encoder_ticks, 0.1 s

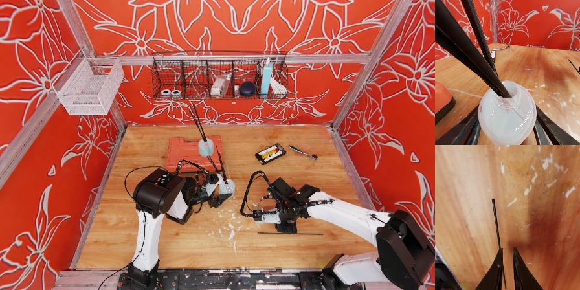R joints 37 81 46 -50 -3 -48, 182 -159 40, 5 9 -99, 100 -9 4, 16. L joints -24 124 34 76 43 10, 343 35 40, 40 -90 -18, -91 -41 0, 68. Camera -130 69 877, 65 0 -76, 0 -100 0
2466,2965,2568,1483,2019,1504,16,1779,3458,2438,2908,2538,2163,68

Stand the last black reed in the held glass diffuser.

2474,2976,2555,1457,2038,1483,16,1779,3458,2438,2908,2538,2163,59
